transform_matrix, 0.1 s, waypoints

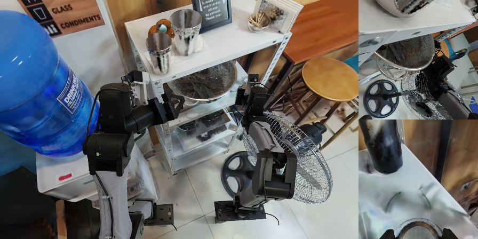R 487 -267 -283, 94 -12 -33, -13 -99 0, 47. L 246 70 -22, 63 -65 -42, -25 -68 69, 91. Camera -83 47 458, 50 0 -87, -5 -100 -2
right matrix: 0.328 -0.133 0.935 0.487 -0.047 -0.991 -0.124 -0.267 0.943 -0.003 -0.332 -0.283; gripper: 0.047
left matrix: 0.734 -0.245 0.633 0.246 0.332 -0.684 -0.649 0.070 0.592 0.687 -0.421 -0.022; gripper: 0.091

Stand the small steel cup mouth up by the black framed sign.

right matrix: 0.213 -0.068 0.975 0.453 0.030 -0.997 -0.076 -0.253 0.977 0.046 -0.210 -0.241; gripper: 0.045
left matrix: 0.788 -0.204 0.581 0.237 0.343 -0.638 -0.689 0.061 0.512 0.742 -0.432 -0.025; gripper: 0.092
